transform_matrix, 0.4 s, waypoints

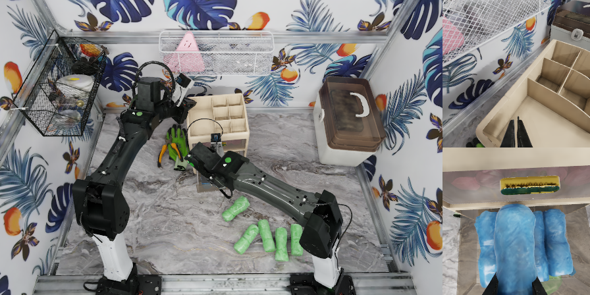R 338 28 188, 58 2 -82, 5 -100 1, 27. L 530 113 295, 63 -64 -44, -73 -68 -4, 5. Camera -86 26 944, 56 -1 -83, -1 -100 1
right matrix: 0.814 0.049 0.579 0.338 0.047 -0.999 0.019 0.028 0.579 0.011 -0.815 0.188; gripper: 0.027
left matrix: 0.273 -0.728 0.629 0.530 -0.344 -0.685 -0.643 0.113 0.898 -0.040 -0.437 0.295; gripper: 0.005

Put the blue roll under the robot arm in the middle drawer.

right matrix: 0.799 0.100 0.593 0.345 0.043 -0.993 0.109 0.049 0.600 -0.062 -0.798 0.187; gripper: 0.022
left matrix: 0.359 -0.723 0.590 0.526 -0.356 -0.691 -0.629 0.116 0.863 0.016 -0.506 0.270
